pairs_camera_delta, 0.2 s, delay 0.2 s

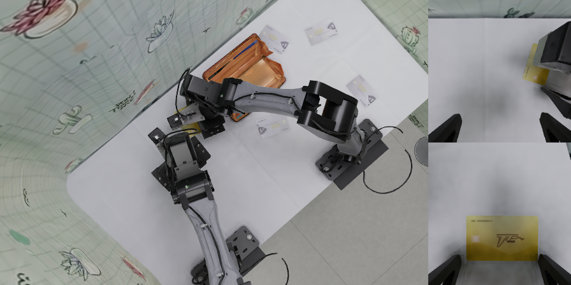R -49 -68 1272, -38 24 89, -41 -91 7, 91. L -96 39 1165, -26 -23 94, 76 -65 5, 91. Camera 1280, 0 -9 -100

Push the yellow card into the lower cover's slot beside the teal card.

R: position x=-1 y=-2 z=+1 rotation rx=-0.1 ry=+0.6 rz=-0.4 grip=+1 | L: position x=+0 y=+0 z=+0 grip=+1
